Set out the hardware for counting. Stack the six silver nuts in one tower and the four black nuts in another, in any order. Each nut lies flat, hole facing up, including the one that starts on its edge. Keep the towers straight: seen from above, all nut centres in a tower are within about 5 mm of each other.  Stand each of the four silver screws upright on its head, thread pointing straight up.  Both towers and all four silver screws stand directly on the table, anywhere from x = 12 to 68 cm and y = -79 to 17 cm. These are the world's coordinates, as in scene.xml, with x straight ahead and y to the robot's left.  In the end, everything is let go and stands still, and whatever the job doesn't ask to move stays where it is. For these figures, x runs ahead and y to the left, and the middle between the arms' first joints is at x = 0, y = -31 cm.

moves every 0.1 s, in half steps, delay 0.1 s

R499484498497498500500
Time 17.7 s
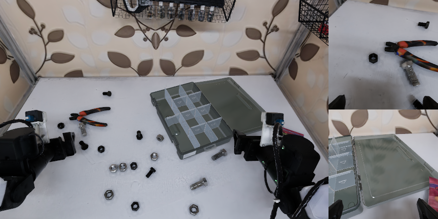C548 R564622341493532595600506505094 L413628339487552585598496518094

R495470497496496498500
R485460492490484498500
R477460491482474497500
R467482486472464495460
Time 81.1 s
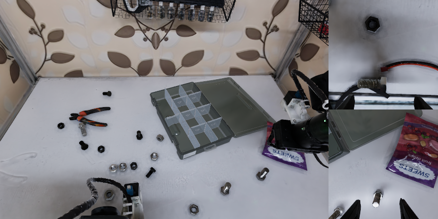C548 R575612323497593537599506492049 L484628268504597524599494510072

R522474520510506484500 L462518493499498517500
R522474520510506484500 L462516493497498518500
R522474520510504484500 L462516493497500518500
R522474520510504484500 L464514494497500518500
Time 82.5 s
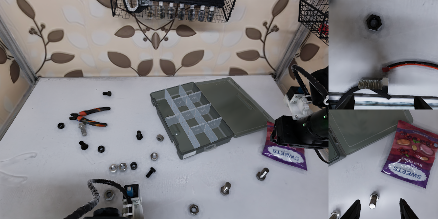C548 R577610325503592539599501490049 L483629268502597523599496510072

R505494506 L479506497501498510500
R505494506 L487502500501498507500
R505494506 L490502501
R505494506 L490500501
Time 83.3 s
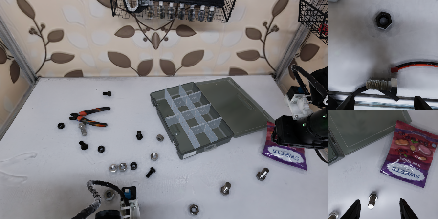C548 R578609325504592539599500489049 L481630267498597523599500510072

R502496506 L491498502
R501496504 L491498502
R501496504 L494498502
R501496504 L496498501
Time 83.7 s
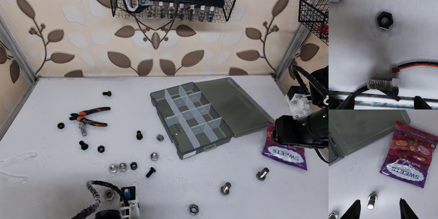C548 R578609325504592539599500489049 L480630267497597522599501510072

R501496504
R501496504
R501498504
R500498503
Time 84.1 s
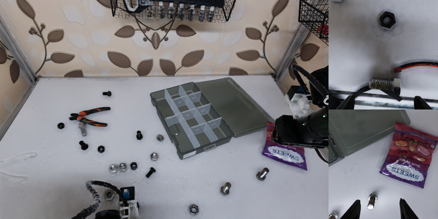C548 R578609325505592539599500489049 L479630267496597522599502511072

hold
hold
hold
L500514500
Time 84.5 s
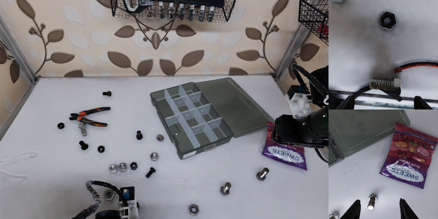C548 R578609325505592540599500489049 L479630267496597523599502511072

L502528496502502499500
L502528496
L503532497
L507530502
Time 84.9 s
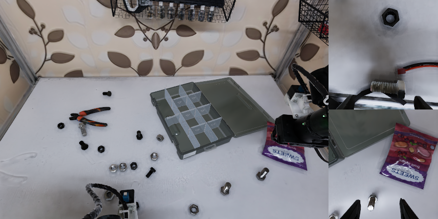C548 R578609326505592540599500489049 L479633266495597523599503510072

L507530502
L506530500
L506526500
L506520500
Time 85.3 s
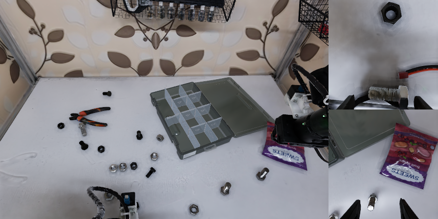C548 R578609326505592540599500489049 L479636266495597523599503510072

L506520500
L506520500
L503522500
L503518500
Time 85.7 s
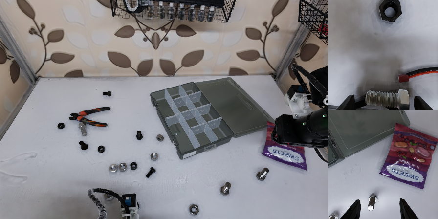C548 R578609326505592540599500489049 L479639266496597523599502510072

L503512500
L504508502
L503506500
L500508500
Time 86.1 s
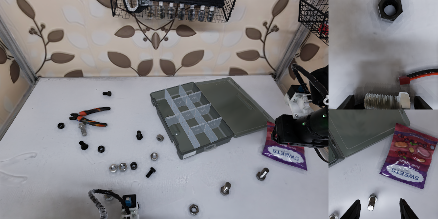C548 R578609326505592540599500489049 L479640266496597523600502510072

L500508500
L500506500
L500506500
L500506500
L500506500
L500506500
L500506500
L501504502
L503504500
hold
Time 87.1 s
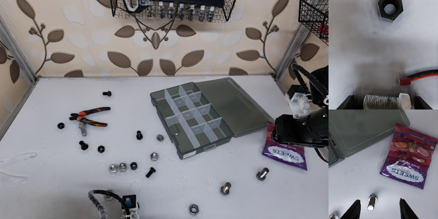C548 R578609326505592540599500489049 L479640266497597524600501510072

hold
hold
hold
L497500500498500501466
